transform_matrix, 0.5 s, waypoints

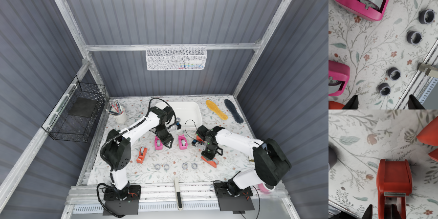R 165 -200 54, -14 -7 -99, 75 -66 -6, 21. L 228 51 141, -24 -25 -94, -83 -45 33, 59. Camera -121 66 886, 63 0 -77, -2 -100 -1
right matrix: 0.649 0.747 -0.143 0.165 0.746 -0.662 -0.072 -0.200 -0.148 -0.060 -0.987 0.054; gripper: 0.021
left matrix: 0.508 -0.827 -0.241 0.228 -0.855 -0.451 -0.254 0.051 0.101 0.335 -0.937 0.141; gripper: 0.059

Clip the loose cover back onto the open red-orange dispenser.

right matrix: 0.643 0.761 -0.086 0.174 0.755 -0.649 -0.090 -0.207 -0.124 -0.007 -0.992 0.063; gripper: 0.022
left matrix: 0.508 -0.827 -0.241 0.228 -0.856 -0.452 -0.253 0.051 0.101 0.335 -0.937 0.141; gripper: 0.060
